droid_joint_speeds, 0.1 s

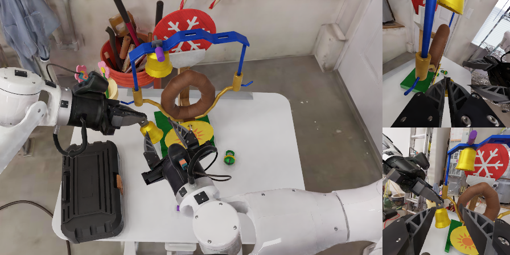R joints -20 -45 -16 -133 60 -1 -68, 425 30 241, 89 43 -12, 45 -88 13, 49. L joints 45 -37 -46 -94 -59 44 -47, 457 72 225, 16 -87 -47, -86 -35 36, 5. Camera 7 -15 868, 56 -3 -83, -1 -100 3

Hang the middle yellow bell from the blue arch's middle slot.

[-0.11, -0.03, -0.29, 0.20, -0.61, -0.12, 0.00, 0.43, -0.09, 0.06, 0.13, 0.00, -0.07, -0.03, 0.05, 1.00]
